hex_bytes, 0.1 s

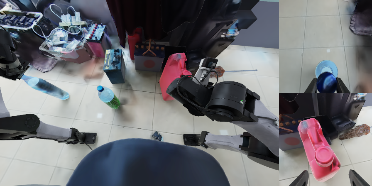R 227 357 213, 30 49 81, 94 -2 -34, 67. L -610 381 265, -69 71 12, 18 1 98, 31. Camera 725, -1 92 38, 100 1 0

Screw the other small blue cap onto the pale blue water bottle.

80080080080080080046C803802808800800800B78
